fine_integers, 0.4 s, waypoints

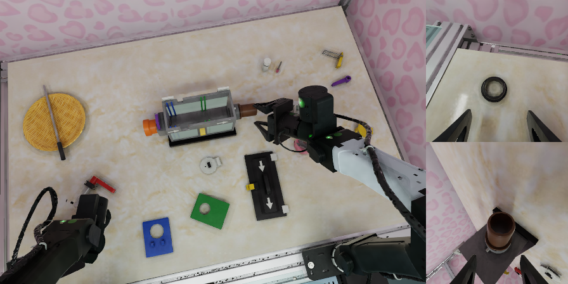R 397 -174 86, 60 51 -62, -72 2 -69, 48. L 157 412 43, -5 81 -58, 99 11 8, 61. Camera 156 3 767, 27 -6 -96, -21 -98 0
39684,-17411,8568,-17373,14162,-2031,4848,15710,41209,4315,-15231,-17779,-8650,6102

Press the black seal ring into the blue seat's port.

39675,-17414,8558,-17393,14152,-2036,4802,14995,41883,4761,-15156,-16822,-8553,6140
